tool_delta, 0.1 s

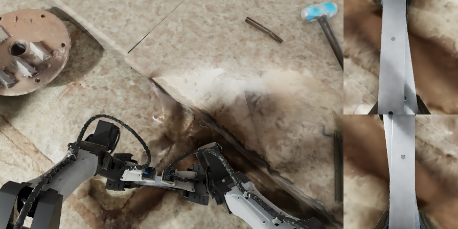R 35 889 139, -52 84 11, 18 -2 98, 35. L -98 889 156, 52 85 -11, -17 -2 -98, 35. Camera 904, 0 93 38, 100 0 0

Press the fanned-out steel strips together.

R500495502502500501475 L499501502501501501475
